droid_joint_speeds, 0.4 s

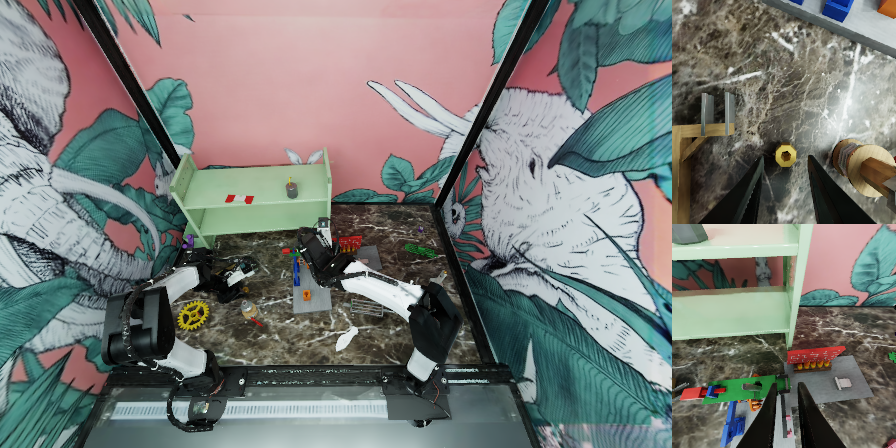R joints 51 98 76 -21 41 33, 373 -24 204, 86 1 -51, 0 -100 0, 19. L joints 10 90 45 -36 28 68, 282 275 32, 22 -44 -87, -86 -51 3, 44. Camera -106 -46 891, 63 -2 -77, -1 -100 2

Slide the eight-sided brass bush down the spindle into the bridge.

[0.00, 0.00, 0.00, 0.00, 0.00, 0.00, 0.80, -0.05, 0.06, -0.04, 0.12, -0.01, -0.05, 0.53]
